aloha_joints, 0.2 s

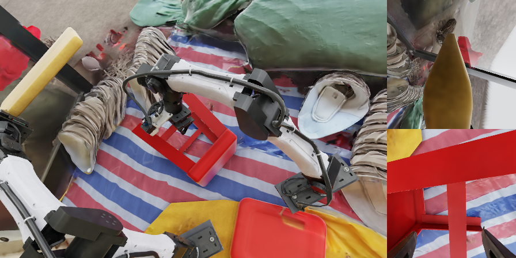R joints 35 133 128 -79 -17 -73, 363 80 263, -8 31 -95, 95 32 3, 78. L joints 29 106 107 -21 16 -94, 510 465 496, 92 21 -33, 28 25 93, 17. Camera -4 13 883, 46 3 -89, -41 -88 -24
[0.511, 1.857, 1.860, -0.367, 0.283, -1.648, 0.18, 0.605, 2.319, 2.236, -1.378, -0.294, -1.276, 0.85]

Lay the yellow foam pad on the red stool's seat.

[0.511, 1.857, 1.860, -0.367, 0.283, -1.648, 0.00, 0.578, 2.260, 2.332, -1.492, -0.305, -1.338, 0.86]
